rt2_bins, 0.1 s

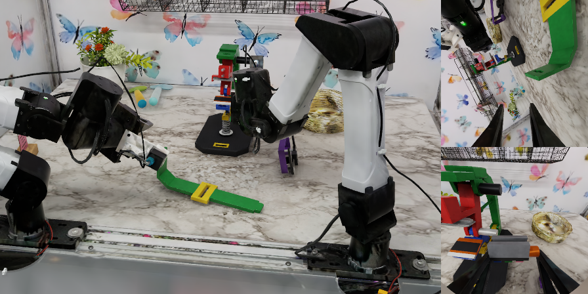R 375 -87 133, 98 3 -20, 3 -100 2, 67. L 184 128 139, 84 -38 -38, -22 42 -88, 36. Camera -722 -154 617, 87 12 -48, 14 -99 0

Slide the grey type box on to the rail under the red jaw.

0 129 130 127 127 127 127 100 128 128 128 128 128 128 155
